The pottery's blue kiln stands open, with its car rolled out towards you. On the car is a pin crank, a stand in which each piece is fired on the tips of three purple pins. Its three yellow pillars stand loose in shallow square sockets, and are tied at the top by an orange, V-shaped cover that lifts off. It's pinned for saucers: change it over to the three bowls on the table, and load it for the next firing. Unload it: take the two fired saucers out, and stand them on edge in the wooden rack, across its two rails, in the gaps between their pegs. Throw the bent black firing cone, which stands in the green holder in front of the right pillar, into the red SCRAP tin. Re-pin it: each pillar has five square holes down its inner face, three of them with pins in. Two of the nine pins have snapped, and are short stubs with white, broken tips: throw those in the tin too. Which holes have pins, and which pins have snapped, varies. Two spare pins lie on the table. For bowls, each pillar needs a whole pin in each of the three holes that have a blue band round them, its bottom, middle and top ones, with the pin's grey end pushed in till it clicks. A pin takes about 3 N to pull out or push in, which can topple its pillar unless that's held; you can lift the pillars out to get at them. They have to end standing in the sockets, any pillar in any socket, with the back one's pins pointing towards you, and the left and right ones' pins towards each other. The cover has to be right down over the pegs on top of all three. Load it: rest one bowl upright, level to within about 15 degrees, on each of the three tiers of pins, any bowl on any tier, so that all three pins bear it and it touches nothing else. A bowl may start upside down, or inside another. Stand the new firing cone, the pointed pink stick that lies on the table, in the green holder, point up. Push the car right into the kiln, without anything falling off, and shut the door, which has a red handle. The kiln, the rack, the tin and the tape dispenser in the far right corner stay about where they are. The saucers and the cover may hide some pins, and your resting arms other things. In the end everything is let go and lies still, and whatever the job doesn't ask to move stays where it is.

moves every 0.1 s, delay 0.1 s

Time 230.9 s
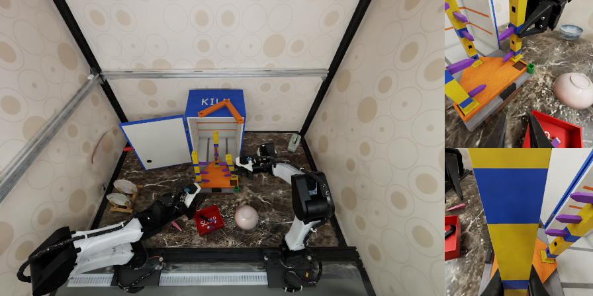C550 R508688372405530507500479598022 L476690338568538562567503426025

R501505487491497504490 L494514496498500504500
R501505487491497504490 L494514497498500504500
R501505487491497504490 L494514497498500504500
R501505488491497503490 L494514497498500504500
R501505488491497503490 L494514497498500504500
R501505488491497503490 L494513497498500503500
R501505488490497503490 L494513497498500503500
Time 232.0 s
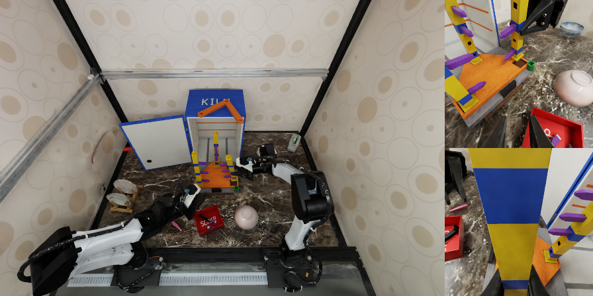C550 R508689371405530505499481598022 L476692337568540562567503426025

R501502490493498503490 L496508498
R501502491493499502490 L496508498
R501503491493499502490 L496508498
R501503491493499502490 L496508498
R501503491493499502490 L496507498
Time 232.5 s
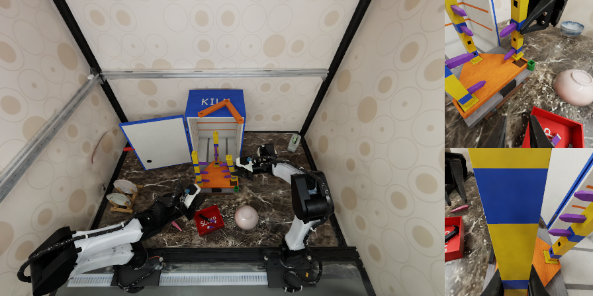C550 R508689371404529505499481598022 L476692337568540562567503426025

R501503491493499502490 L497505499
R501503491493499502490 L498502500
R501503491493499502490
R500502493494499502490
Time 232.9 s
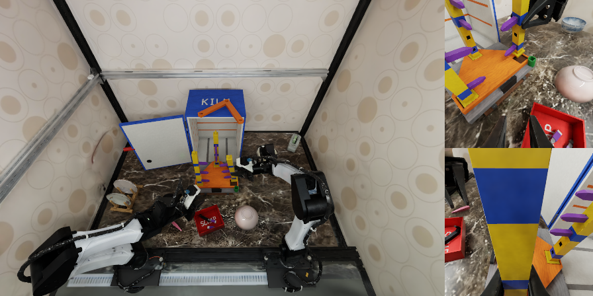C550 R508689370404529504499483599022 L475694337567542562567503426025

R500501495496499501490
R500501494495499501490
R501503492494498501490
R501503493495498501490
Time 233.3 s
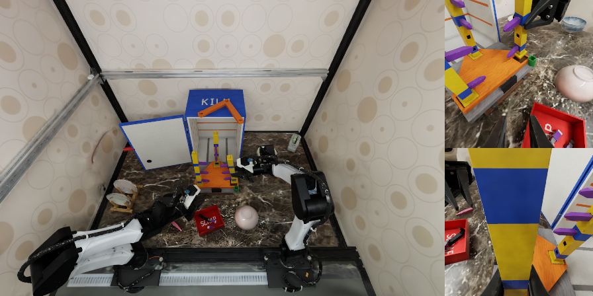C550 R508689369404528502498486599022 L475694337567542562567503426025

R500502495496499501490
R500501497
R500501498
R500501498
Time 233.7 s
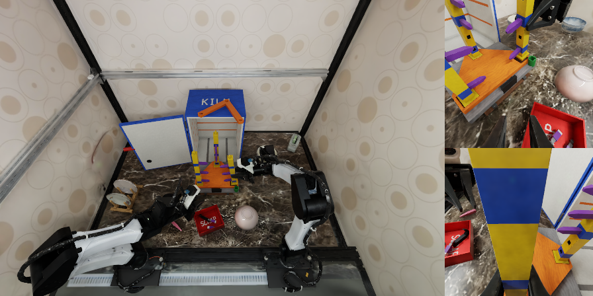C550 R508690368404527501498489599022 L475694337567542562567503426025

R500501498
R500501498
R500501498
R500501498
R500502498
R500502498
hold
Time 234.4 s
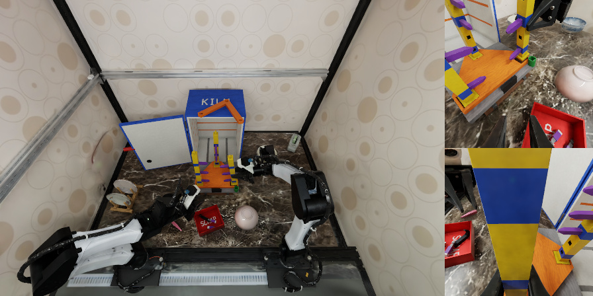C550 R508689367404527501498490599022 L475694337567542562567503426025

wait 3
R500502502502500499490
R499503505503500499490
R499505505504500499490
R499506505504501499490
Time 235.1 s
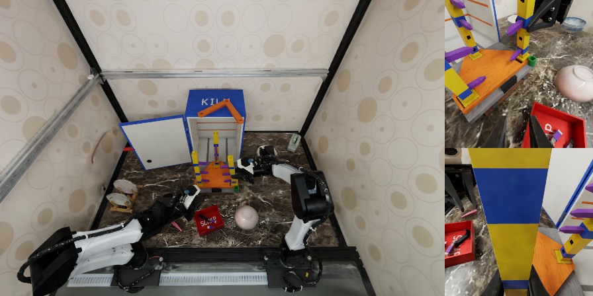C550 R508690367404527500498490600022 L475694337567542562567503426025

R499505504505501499490
R499507504504501498490
R499508504502501498490
R499509504
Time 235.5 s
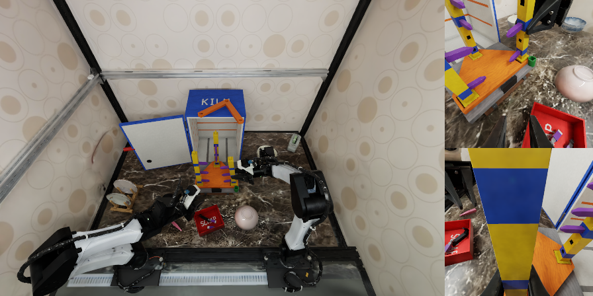C550 R508691367403526501497488599022 L475694337567542562567503426025

R499508503
R500507503502501498490
R500507503501501497490
R500506503501501497490
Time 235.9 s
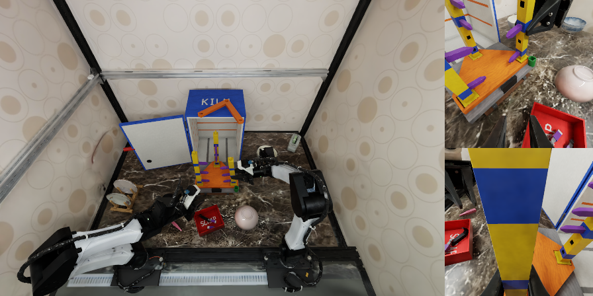C550 R508692367403525500497488599022 L475694337567542562567503426025

R500505503501501497490
R500505503501501497490
R500504503501501497490
R500504503501501497490
R500504503501501497490
R500504503501501497490
R500504503501501497490
R500504503502501497490
R500504504502501497490
R500500500500500500490
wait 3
R501501502497500502490
R503502504494500504490
R504502506492501506490
R504502508490501507490
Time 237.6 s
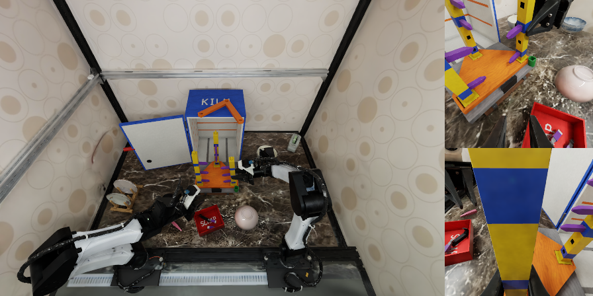C550 R508692368403523499497490599022 L475694337567542562567503426025

R504503508489501507490
R504503508488501507490
R502503505491501504490
R500502503494501502490
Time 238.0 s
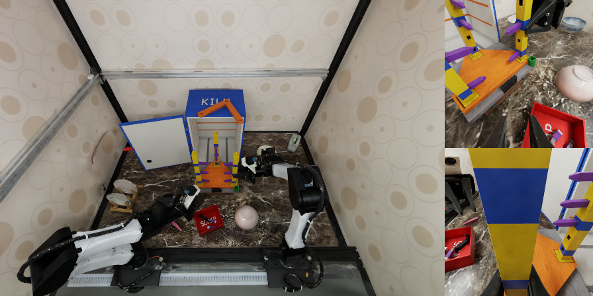C550 R510692370401515499499498600022 L475694337567542562567503426025

R499503502497501500490
R499503501
R500503500
R500502500
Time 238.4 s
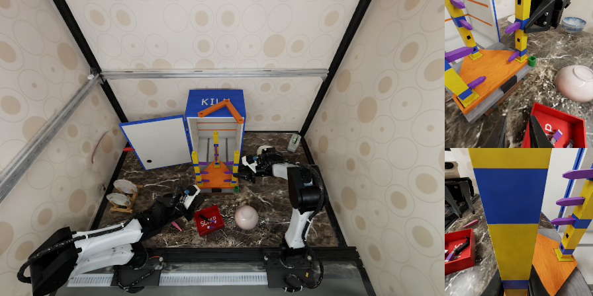C550 R510692371401514499499501600022 L475694337567542562567503426025

R500502500
R499503500
R500503500
R500503500
R500503500
R499503500
R499502500
R500502500
R500502500
R500503500
R500503500
R500503500
R499503500
R499502500
R500502500
R500503500
R500503500
R499503500
R499503500
R500503500499500500539
R500503500499500500539
R500502500499500500530
hold
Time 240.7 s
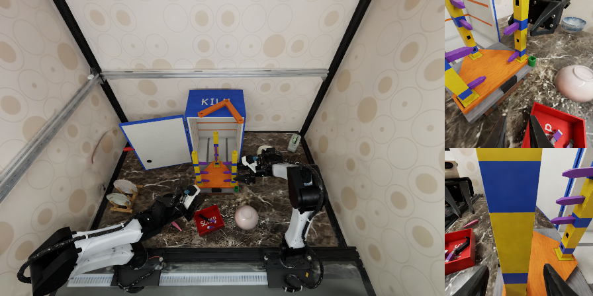C550 R510693371401514499499502600059 L475694337567542562567503426025

hold
hold
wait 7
R507499499500503499500 L502486506499494500500
R514497499500505499500 L504472511497488501500
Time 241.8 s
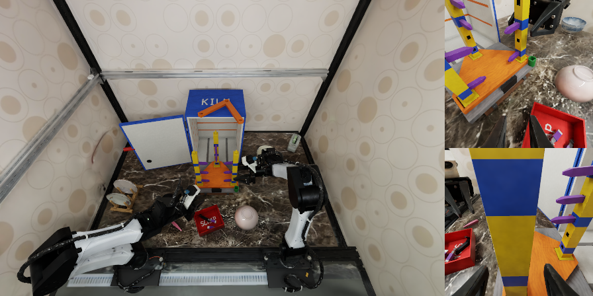C550 R510693371401514499499502600059 L475694337567542562567503426025

R516496497500506499500 L505464514496485501500
R521492498502508499500 L505458517496482501500
R522488497503509498500 L499465517493479503500
R520488498504508498500 L496476515492480505500
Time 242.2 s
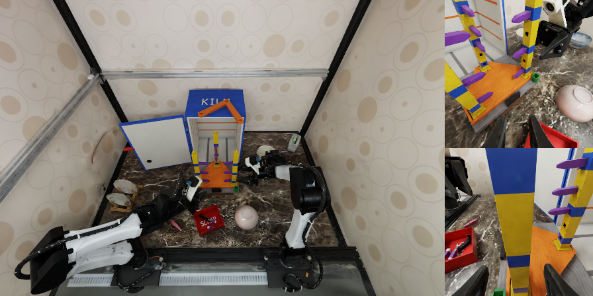C550 R515694370401514504505505600059 L478681341560541569575501434025

R521487497504509498500 L495477515492479505500
R522488495503510497500 L494476514492478505500
R522490493502510497500 L496476513493480505500
R513487486503510495500 L496471514495479504500
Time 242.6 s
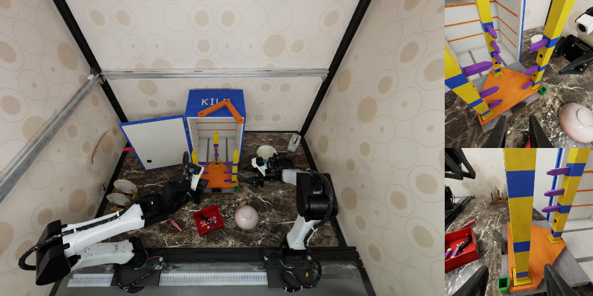C550 R521691368402514512513504599059 L481669346547545576585499448025

R504487477502510494500 L494471514496478505500
R499487473502509493500 L494472513497479505500
R495484474502510494500 L494472513498479505500
R489485472502511495500 L494473514498479505500
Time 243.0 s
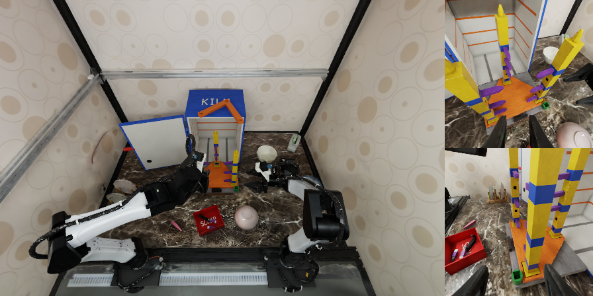C550 R523687360404517520521503598059 L483657351533547582593498464025

R486487468500512496500 L495473514498479505500
R486485470501514499500 L497481517499481505508
R488483474502516502500 L497489518499483505508
R488484474501517504500 L499496520500484506505
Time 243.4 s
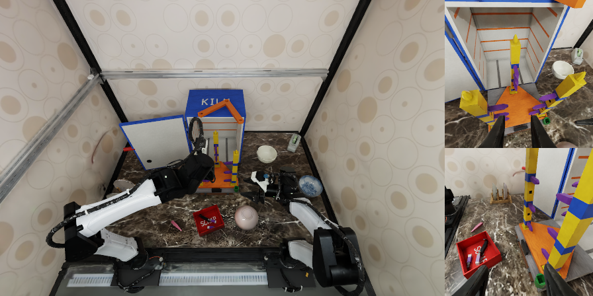C550 R518683348405520525526502597059 L485647357520547586598497479028

R494486488501515504500 L497500514500488505500
R499488501501513503500 L501505520501489504510
R503493509500512502500 L503511528501490503510
R503498508500509501500 L503508525501491503506
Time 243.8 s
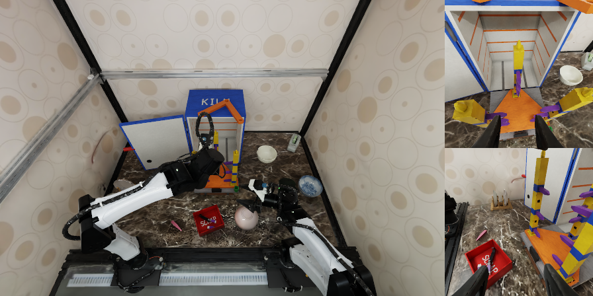C550 R514679339407516533534502594059 L488647363510548587599500489040

R503497506502507501500 L506512527502493502508
R503495506504505501500 L508509528503494501508
R502494505505505500500 L507504524503494500500
R502494504505504500500 L507505525503495500505
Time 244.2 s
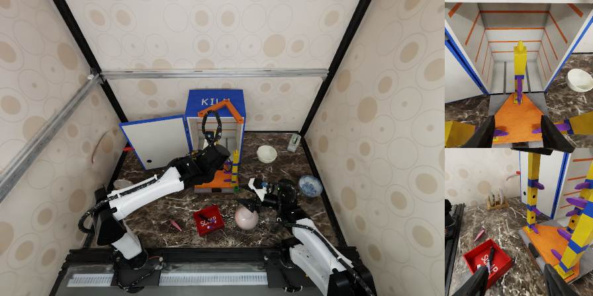C550 R515680340408518536537506593059 L491653371504549587600502494050

R502494504505504500500 L506505522503496501505
R502495504504504500500 L505504523503496501500
R502495504504504500500 L505503518502497501500
R502495504504504500500 L504503515502498502500
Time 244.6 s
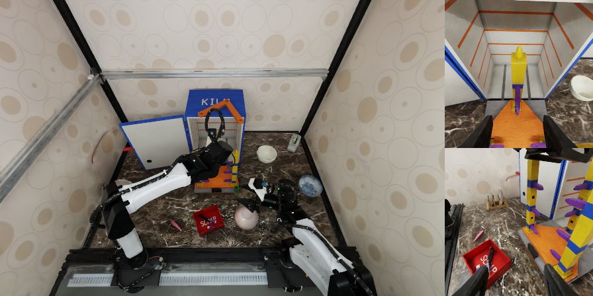C550 R515680340409518537538505592059 L492655376502548588600501497055

R502495504504503500500 L503502513
R501496504504503500500 L502502513
R501495503504503500500 L502503513
R502494503505503501500 L503504512
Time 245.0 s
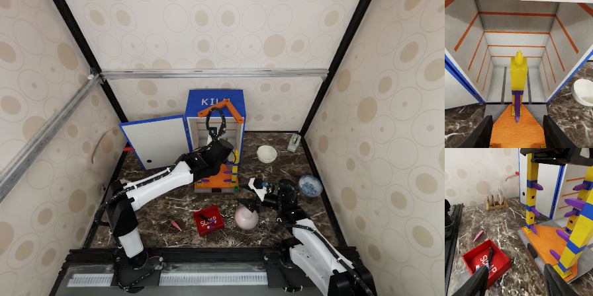C550 R515680340409518537538505592059 L493657381500547588600501499055

R502494503505503501500 L504504512
R501495504504503500500 L505504511
R502495504504503500500 L504503509
R502494504505503500500 L504502506
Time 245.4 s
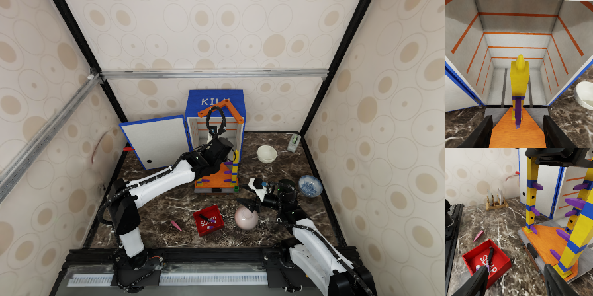C550 R515680340409518537538505592059 L493658383500546589600501500055

R502493503505503501500 L504501504
R502493503505503501500 L504501503
R502494503505503500500 L504501503
R501495504505503500500 L503501503
R501495504505503500500 L503502503
R502495504505503500500 L503502503
R502493503505503500500 L503502503
R502493503505503500500 L503502502
R502494504505503500500 L503502502
R501495504504503500500 L503502502
R501495504505503500500 L503502503
R502494504505503500500 L503502503
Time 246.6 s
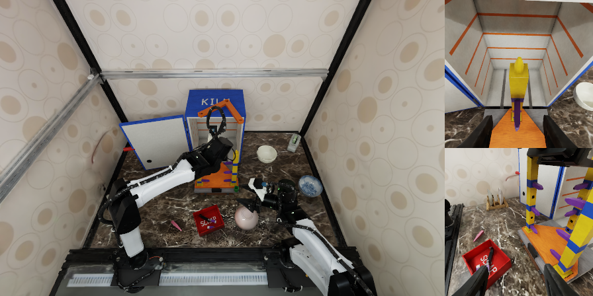C550 R515680340409518537538506592059 L493658384500546589600501499055

R502493504505503500500 L502503502
R502493503505503501500 L501502501
R502493503505503501500 L501502501
R502494504505503500500 L501502501
R501494504505503500500 L501502501
R501494504505503500500 L501502501
R502494504505503500500 L501502501
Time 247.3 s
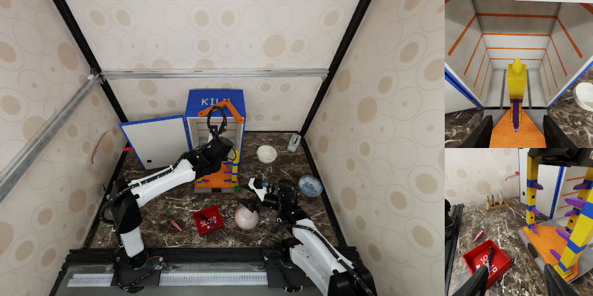C550 R515680340409518537538506592059 L493658384500546589600501499055

R502494504505503500500 L500502500
R502494503505503500500
R502493503505503500500
R502494504505503500500
R501495504505503500500
R501494504505503500500 L499504506
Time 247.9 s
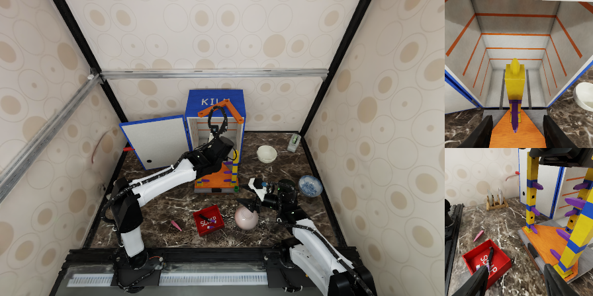C550 R515680340409518537538506592059 L494658385500546589600502499055

R502493504505503500500 L500507513
R502493504505503500500 L500510519
R501494504505503500500 L501510522
R502493504505503500500 L502507521
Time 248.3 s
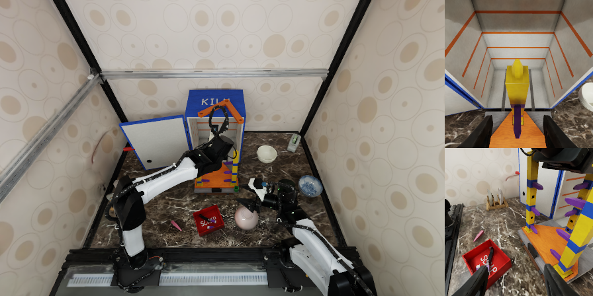C550 R515680340409518537538506592059 L493661388498547588600504500055

R502493504505503500500 L504503518502501497500
R502493504505503501500 L505501515502502497500
R502493504505503500500 L505499510502502497500
R502493504505503500500 L505499509502502497500
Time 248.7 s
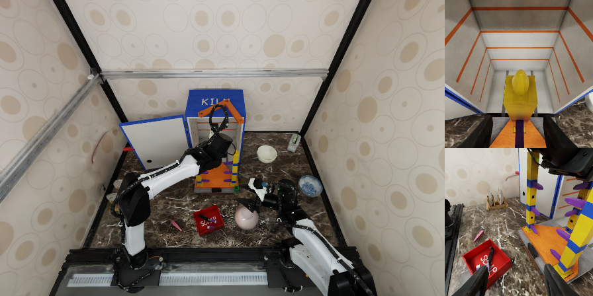C550 R515680340409518537538506592059 L493664393497548588600505501055

R502493504506503500500 L505499509502501497500
R502493504505503500500 L504500510502501497500
R502493504505503500500 L504502511
R502493504505503500500 L503501511
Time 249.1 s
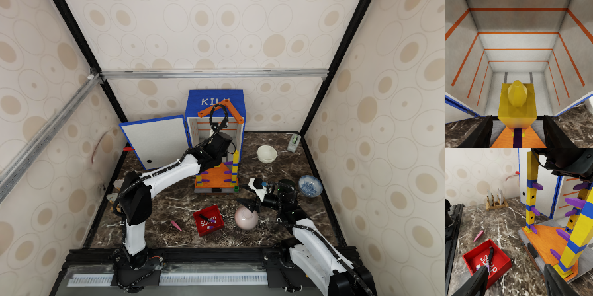C550 R515680340409518537538506592059 L493665395498547588600504500055

R502494504505503500500 L504500508
R502494504505503500500 L504498506501501497500
R501495504505503500500 L504497503501501497500
R501495504504503500500 L504496503
